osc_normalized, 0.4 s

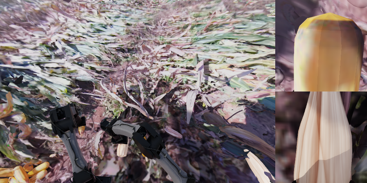R 261 116 148, 15 -15 -98, -2 -99 15, 54. L 397 483 85, 14 5 -99, 36 -93 0, 51. Camera -113 -19 1023, 70 5 -71, 6 -100 -1

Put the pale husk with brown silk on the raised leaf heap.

[0.002, -0.001, -0.004, 0.003, -0.002, 0.000, -0.08, -0.039, -0.165, 0.047, 0.000, 0.003, -0.214, -0.01]
